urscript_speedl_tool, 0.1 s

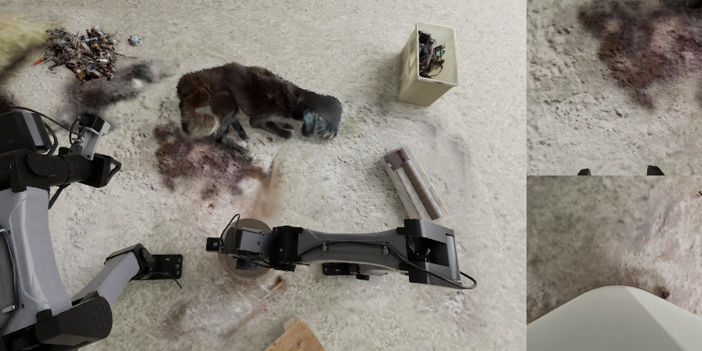R -49 739 48, -50 87 3, 6 0 100, 4. L -351 578 235, 13 88 46, 97 0 -26, 36. Camera 818, 4 94 34, 100 -4 0

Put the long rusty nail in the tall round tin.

speedl(in_tool([-0.003, 0.000, -0.002, 0.01, 0.01, -0.05]), a=5) # right
rq_move(255) # right
speedl(in_tool([0.000, 0.000, 0.000, 0.00, 0.00, 0.00]), a=5) # left
rq_move(152) # left
